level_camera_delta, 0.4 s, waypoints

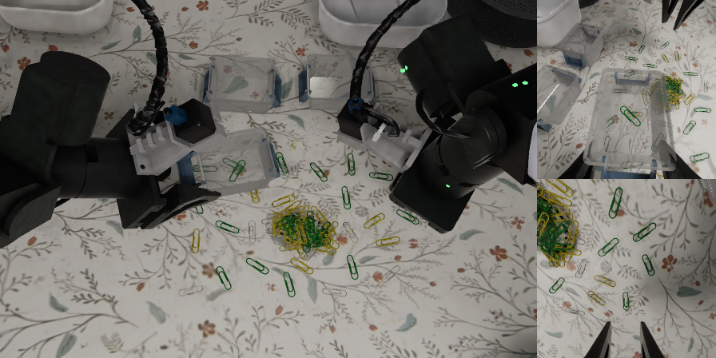R 186 639 229, -9 99 8, 54 -2 84, 25. L -40 631 247, 78 59 22, 28 -1 -96, 56. Camera 704, 4 93 36, 100 -5 0

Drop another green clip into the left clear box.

R514544496492494491501 L500500500500500500459
